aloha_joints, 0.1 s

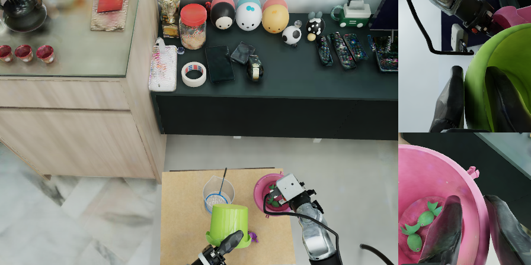R joints -39 -45 5 -8 15 53 16, 391 -212 339, 83 12 -54, 37 -85 38, 19. L joints -57 46 -97 -27 51 46 27, 235 -55 380, 56 -82 14, 36 9 -93, 18. Camera 59 32 1295, 46 -1 -89, -5 -100 -2
[-1.003, 0.795, -1.690, -0.468, 0.899, 0.805, 0.471, 0.25, -0.676, -0.784, 0.095, -0.134, 0.259, 0.923, 0.285, 0.27]

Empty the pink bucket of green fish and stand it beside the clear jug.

[-0.996, 0.878, -1.634, -0.546, 0.801, 0.752, 0.498, 0.00, -0.627, -0.805, 0.114, -0.228, 0.245, 0.916, 0.279, 0.00]
